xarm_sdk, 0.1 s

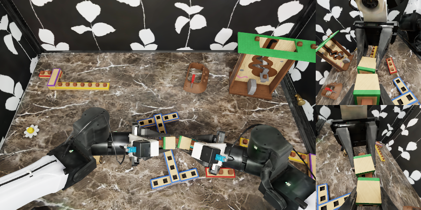R 197 -67 208, 37 90 -24, 87 -24 43, 31. L 199 -9 211, 10 -97 -20, -87 1 -48, 31. Camera 1 5 712, 53 1 -85, 0 -100 -1
right.set_servo_cartesian([196.7, -67.3, 207.9, 119.6, -60.3, 131.2])
right.set_gripper_position(284)
left.set_servo_cartesian([198.8, -8.6, 211.5, -112.3, -58.4, -154.9])
left.set_gripper_position(286)

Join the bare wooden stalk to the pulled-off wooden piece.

right.set_servo_cartesian([182.0, -60.6, 217.2, 111.3, -58.5, 141.9])
right.set_gripper_position(0)
left.set_servo_cartesian([205.2, -5.5, 201.0, -116.3, -59.0, -149.3])
left.set_gripper_position(0)
